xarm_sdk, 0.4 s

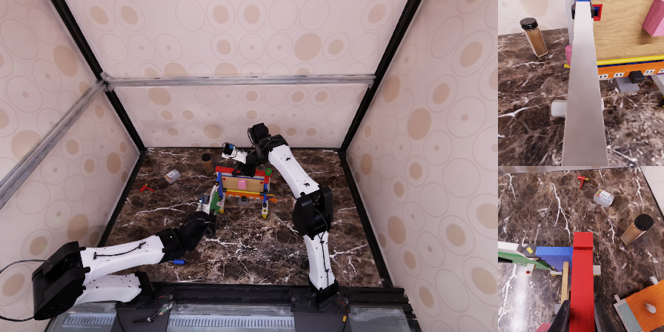R 412 2 219, 8 70 -71, 99 -11 0, 20. L 275 93 133, 84 -20 -49, -24 -97 0, 8. Camera -121 -72 885, 64 2 -77, 2 -100 -1
right.set_servo_cartesian([411.9, 1.6, 219.4, 179.7, -44.9, 83.9])
right.set_gripper_position(180)
left.set_servo_cartesian([274.7, 93.0, 132.7, -179.7, -60.4, -13.9])
left.set_gripper_position(72)

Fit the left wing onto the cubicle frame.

right.set_servo_cartesian([412.0, 2.0, 219.5, 179.7, -44.9, 83.9])
right.set_gripper_position(0)
left.set_servo_cartesian([272.1, 85.0, 131.8, -179.8, -60.2, -6.3])
left.set_gripper_position(0)
